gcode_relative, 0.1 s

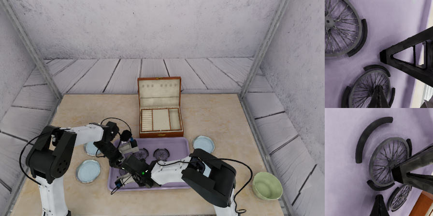R 251 47 15, 51 27 -82, 71 41 58, 0. L 253 100 23, -33 -56 -76, -76 -32 57, 0. Camera -120 -51 869, 66 -2 -75, -1 -100 1

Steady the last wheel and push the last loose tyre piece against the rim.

T1 G91 G1 X1.4 Y1.6 Z10.5 A0.4 B-0.2 C-0.2 S0.0
T2 G91 G1 X-0.4 Y0.0 Z0.0
